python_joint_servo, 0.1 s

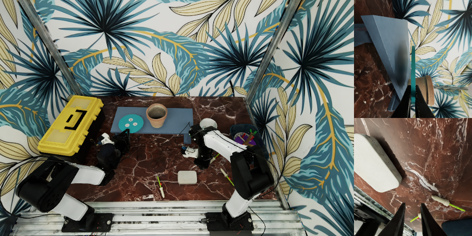R joints 23 96 62 -63 2 -40, 237 -208 57, -11 -8 -99, 90 -43 -6, 30. L joints -25 89 19 66 -15 -90, 375 173 154, 98 -19 -8, 7 -3 100, 6. Camera -115 -56 882, 62 -2 -78, -1 -100 2
right.servo_j([0.405, 1.668, 1.089, -1.105, 0.030, -0.705])
right.gripper.move(0.030)
left.servo_j([-0.443, 1.554, 0.336, 1.152, -0.256, -1.564])
left.gripper.move(0.006)

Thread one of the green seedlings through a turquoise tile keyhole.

right.servo_j([0.293, 1.645, 1.070, -1.166, 0.073, -0.590])
left.servo_j([-0.422, 1.411, 0.266, 1.082, -0.174, -1.575])
left.gripper.move(0.000)
